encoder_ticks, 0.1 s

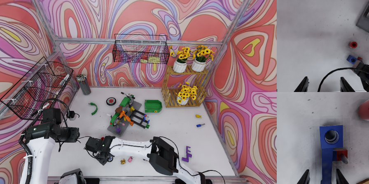R joints 75 136 113 -53 5 19, 146 192 23, 15 21 -97, 82 -57 0, 37. L joints 17 56 60 -72 7 17, 197 346 182, 38 -1 -92, -1 -100 0, 46. Camera -90 15 818, 70 -1 -72, 0 -100 2
2906,3598,3338,1442,2109,2269,37,2244,2681,2726,1224,2130,2240,46

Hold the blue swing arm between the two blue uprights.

2901,3599,3325,1452,2104,2264,37,2244,2681,2726,1224,2129,2240,47
